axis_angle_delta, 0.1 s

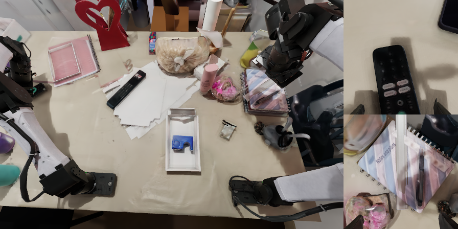R 378 -325 181, 27 -39 -88, -82 -58 1, 80. L 357 702 35, -34 57 -75, 87 49 -2, 72. Camera 57 -10 580, 37 4 -93, 5 -100 -2

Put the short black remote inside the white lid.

right position: 0.0 0.0 0.0; gripper: 8.0
left position: -0.3 -0.1 -0.9; rotation: 0.41 -0.37 0.83 0.5; gripper: 7.3
